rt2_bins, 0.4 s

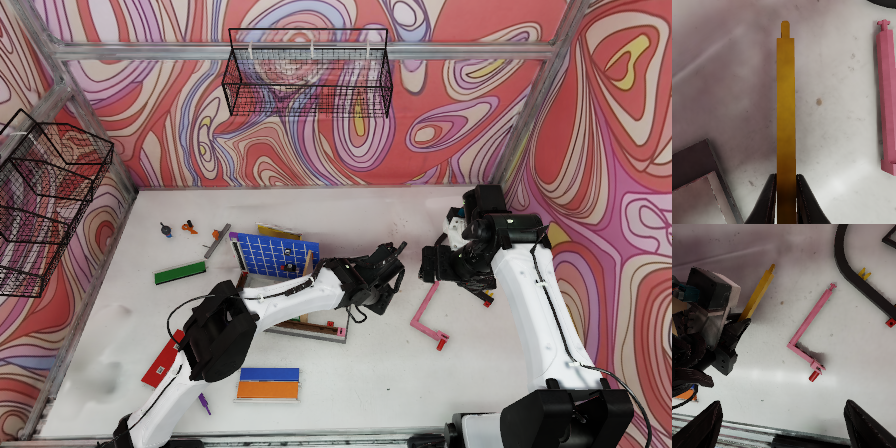R 277 -278 222, 29 18 -94, -2 -98 -19, 85. L 333 -161 53, 41 -29 -87, -57 -82 1, 12. Camera -120 -59 872, 64 -1 -77, -1 -100 0

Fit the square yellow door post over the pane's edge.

0 128 128 128 128 128 128 0 122 149 159 117 157 118 255
